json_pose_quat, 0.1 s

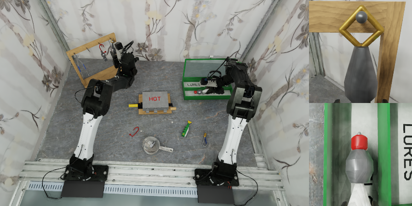R 478 -316 49, 10 47 -88, 99 6 15, 24. L 627 234 190, 79 61 3, 61 -79 0, 40. Camera -149 -6 903, 53 0 -85, 3 -100 1
{"right": {"position": [0.478, -0.316, 0.049], "rotation": [0.123, -0.649, -0.719, -0.216], "gripper": 0.024}, "left": {"position": [0.627, 0.234, 0.190], "rotation": [0.229, -0.659, -0.225, -0.680], "gripper": 0.040}}

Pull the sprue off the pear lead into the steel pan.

{"right": {"position": [0.477, -0.316, 0.047], "rotation": [0.126, -0.651, -0.717, -0.214], "gripper": 0.000}, "left": {"position": [0.627, 0.234, 0.189], "rotation": [0.230, -0.660, -0.225, -0.679]}}
